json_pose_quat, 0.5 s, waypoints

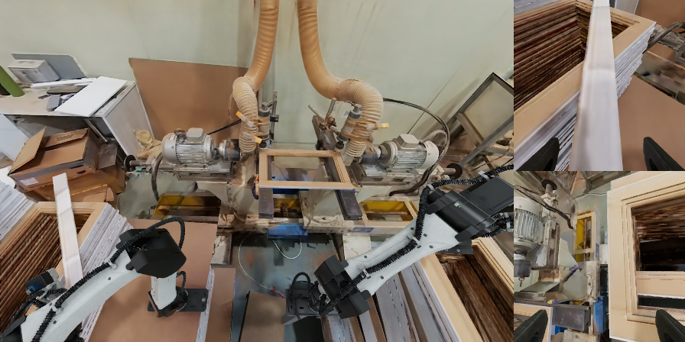R 131 -516 383, 30 -62 -72, -92 1 -39, 94. L -2 456 240, 69 53 -49, 62 -78 3, 76. Camera -111 -9 849, 66 -2 -75, 1 -100 3
{"right": {"position": [0.131, -0.516, 0.383], "rotation": [0.097, 0.605, -0.704, 0.360], "gripper": 0.094}, "left": {"position": [-0.002, 0.456, 0.240], "rotation": [0.153, -0.810, -0.294, -0.483], "gripper": 0.076}}

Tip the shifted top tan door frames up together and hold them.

{"right": {"rotation": [0.097, 0.605, -0.703, 0.361]}, "left": {"position": [-0.003, 0.458, 0.240], "rotation": [0.167, -0.809, -0.286, -0.485]}}
